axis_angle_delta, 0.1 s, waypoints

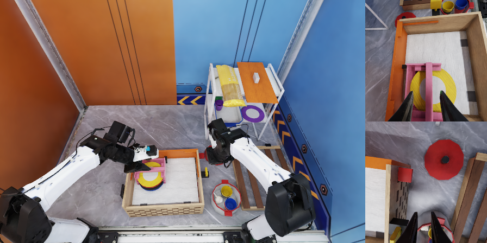R 290 -189 140, 25 9 -96, 18 -98 -5, 19. L 249 91 182, 12 -61 -78, -99 -4 -12, 40. Camera -140 -52 891, 65 0 -76, -1 -100 -1

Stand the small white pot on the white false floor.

right position: -2.0 -1.7 -0.8; rotation: -0.08 0.01 1.00 6.4; gripper: 2.0
left position: 0.4 1.3 0.9; rotation: -0.16 -0.13 0.98 5.6
